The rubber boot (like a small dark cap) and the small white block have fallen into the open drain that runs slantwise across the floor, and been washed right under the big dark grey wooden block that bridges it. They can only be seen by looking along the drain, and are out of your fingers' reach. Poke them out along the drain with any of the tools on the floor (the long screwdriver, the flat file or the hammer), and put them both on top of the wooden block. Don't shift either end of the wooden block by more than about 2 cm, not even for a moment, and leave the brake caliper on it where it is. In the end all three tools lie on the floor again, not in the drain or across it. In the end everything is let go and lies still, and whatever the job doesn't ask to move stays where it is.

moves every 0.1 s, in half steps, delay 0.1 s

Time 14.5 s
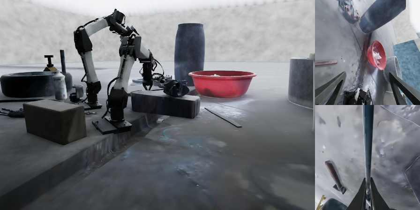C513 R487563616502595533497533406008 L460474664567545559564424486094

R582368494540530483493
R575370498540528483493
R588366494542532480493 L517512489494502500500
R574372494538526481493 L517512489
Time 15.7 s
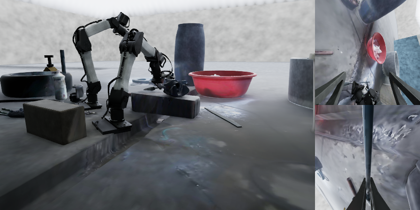C513 R508557611522588543474548416008 L469481656570551549563423491094

R551370500535518481493 L533516496491494494500
R559366494537522480493 L545522489487496493494
R573362488541528479493 L562530477483498492494
R569364487540524477493 L557522483486498492500
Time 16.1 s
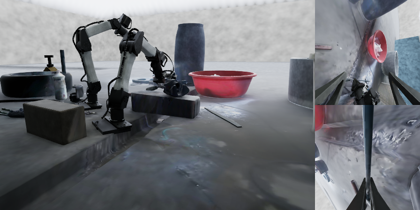C513 R513555611527585545469552420008 L474486651571555544562422497089

R557366491535518479493 L540510497491496492500
R559362491537520477493 L544512496490494490500
R549364496535516479493 L538506496493494490500
R552366493535518479493 L541510493493496493500
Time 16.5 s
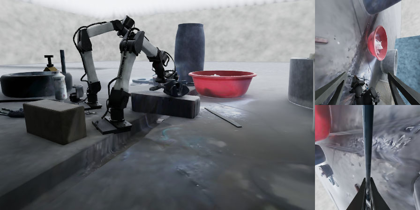C513 R517554610532583546465555424008 L478489648572557540561421501089

R564362487540522477493 L552520487489496492500
R557364488537520477493 L547514493491496492500
R549364490535516479493 L538510496494496494500
R558360490538520476493 L547514493491496492500
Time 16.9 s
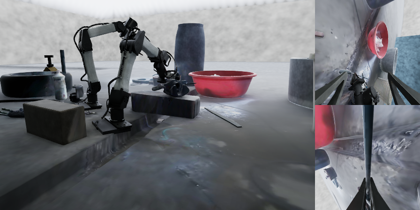C513 R521554608535581546462558428008 L482492646572558537561421505089

R551360491537518477493 L541508493494496492500
R547362490534516477493 L537506494496498493500
R558358487538522476493 L548516489490498493500
R551360488538518476493 L542512491491496492500
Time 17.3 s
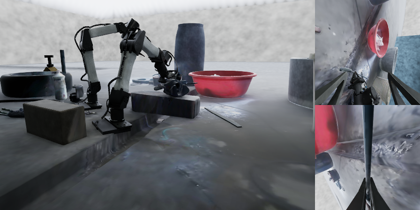C513 R524553608539580547460560431008 L485494644573559535560420507089

R548362489535516476493 L538510493493498493500
R541362493534512477493 L527504501497496494500
R541360493534512477493 L527500501497496494500
R538362493532512479493 L525500500499498493495
